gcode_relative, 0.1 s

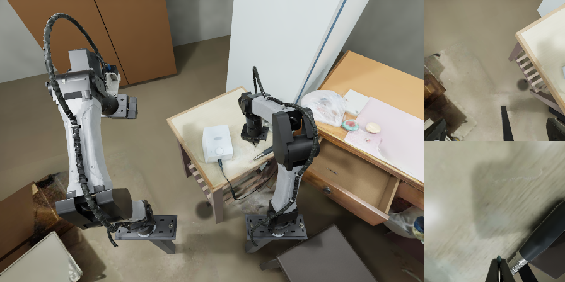R 324 -188 43, -5 -21 -98, -33 -92 22, 4. L 274 283 308, 48 3 -88, 2 -100 -3, 93. Camera -171 6 835, 54 -1 -84, 0 -100 1

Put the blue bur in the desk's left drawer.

T1 G91 G1 X0.1 Y0.2 Z0.5 A0.0 B0.0 C0.0 S0.2
T2 G91 G1 X0.0 Y0.0 Z0.0 A0.0 B0.0 C0.0 S93.2
